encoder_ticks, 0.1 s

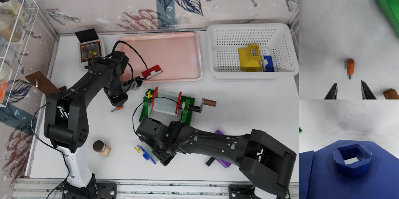R joints 65 107 70 -36 -6 109, 155 64 57, 2 31 -95, -69 -69 -24, 86. L joints -15 117 88 -66 -4 43, 352 218 60, -8 9 -99, -85 -53 2, 36. Camera -11 7 905, 40 8 -91, 2 -100 -8
2787,3267,2840,1643,1978,3287,86,1879,3385,3053,1294,2005,2533,36

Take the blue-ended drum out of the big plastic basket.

2790,3297,2840,1614,1984,3301,45,1879,3385,3053,1294,2005,2533,36
